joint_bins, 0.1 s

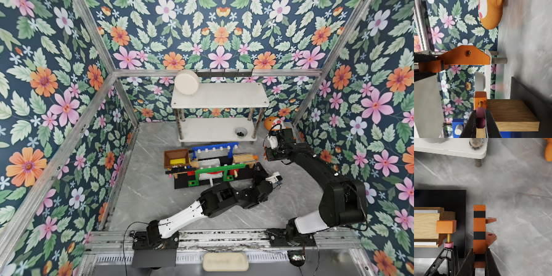R joints 6 86 63 -36 -2 -1, 373 -266 142, 49 7 -87, 13 -99 -1, 12. L joints -70 156 102 54 -63 91, 346 -216 79, 99 -13 0, 0 1 -100, 12. Camera -125 84 908, 63 -1 -78, -2 -100 0

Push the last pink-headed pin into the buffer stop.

130 128 127 129 129 131 0 126 128 128 128 126 128 0
